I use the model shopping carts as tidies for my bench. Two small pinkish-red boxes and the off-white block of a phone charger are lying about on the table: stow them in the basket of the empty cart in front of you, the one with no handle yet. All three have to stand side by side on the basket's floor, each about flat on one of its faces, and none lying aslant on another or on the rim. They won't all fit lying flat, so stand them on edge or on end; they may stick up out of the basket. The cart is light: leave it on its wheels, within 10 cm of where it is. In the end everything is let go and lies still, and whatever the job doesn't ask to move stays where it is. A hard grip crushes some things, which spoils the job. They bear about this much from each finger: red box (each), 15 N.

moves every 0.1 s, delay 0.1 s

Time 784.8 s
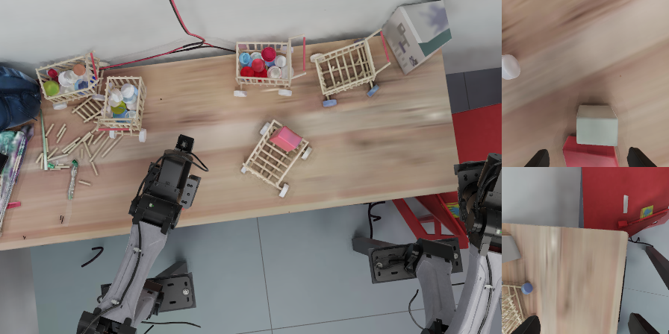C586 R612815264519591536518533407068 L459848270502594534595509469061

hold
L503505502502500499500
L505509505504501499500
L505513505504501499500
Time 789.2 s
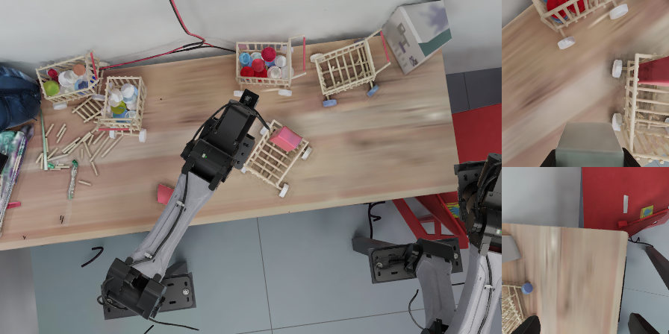C586 R612815264519591536518533407068 L494827289514595527587501451043

L525494488493501499500
L526496487494501499500
L531496489495502498500
L529497490495501498500
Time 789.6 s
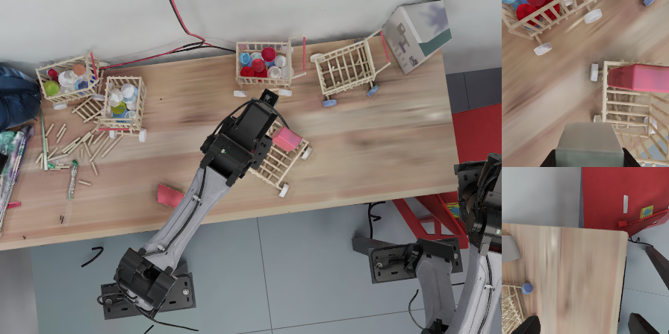C586 R612815264519591536518533407068 L504827288517596524585498448043

L518496491495500499500
L513497492496499499500
L511498491496499500500
L512498490496500500500
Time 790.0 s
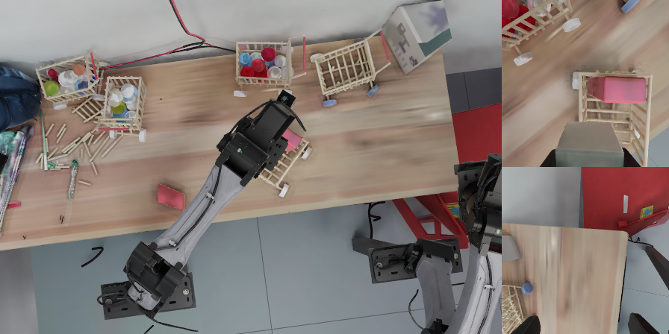C586 R612815264519591536518533407068 L509827287518596523584497446043

L512498491497500500500
L510498492497500500500
L509497492
L510497493497500499500
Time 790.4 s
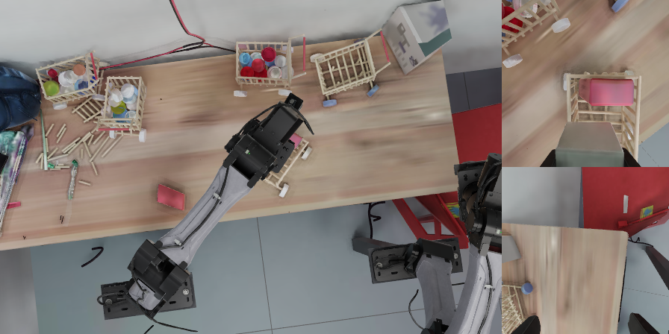C586 R612815264519591536518533407068 L513828286519596522583496445043

L509497493
L507497494
L504496494
L503496494
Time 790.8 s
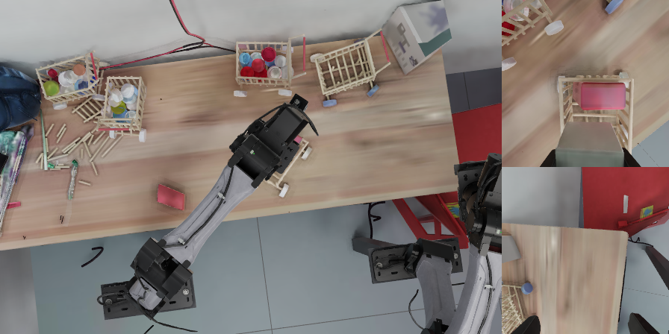C586 R612815264519591536518533407068 L514828286519596521583496444043

L502495494
L502495494
L502495494
L502496495
L500499496
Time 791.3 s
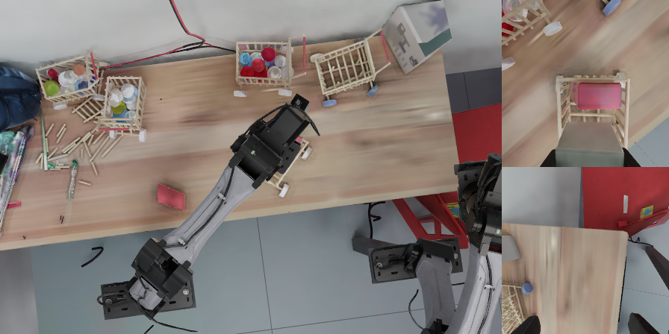C586 R612815264519591536518533407068 L515827285520596521583495444043

L499501497
L498502498
hold
hold
